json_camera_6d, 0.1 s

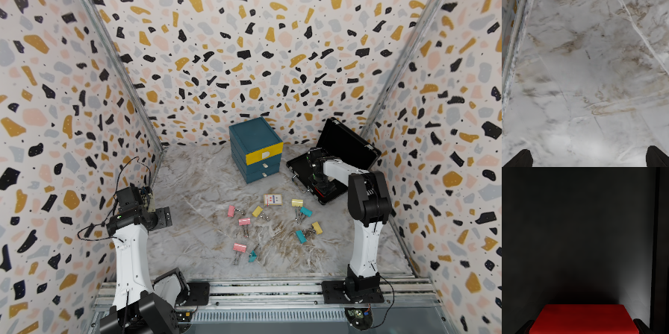R 344 104 999, 33 45 83, 51 65 -56, 63. L -345 196 764, -12 23 97, 96 -21 17, 76. Camera 877, -1 -64 -77
{"right": {"position": [0.344, 0.104, 0.999], "rotation": [0.793, -0.609, 0.014, 0.513, 0.655, -0.555], "gripper": 0.063}, "left": {"position": [-0.345, 0.196, 0.764], "rotation": [-0.245, -0.950, 0.192, 0.962, -0.215, 0.166], "gripper": 0.076}}

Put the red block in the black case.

{"right": {"position": [0.344, 0.102, 0.986], "rotation": [0.791, -0.610, 0.044, 0.519, 0.632, -0.576], "gripper": 0.077}, "left": {"position": [-0.345, 0.196, 0.764], "rotation": [-0.245, -0.950, 0.192, 0.962, -0.215, 0.166], "gripper": 0.076}}
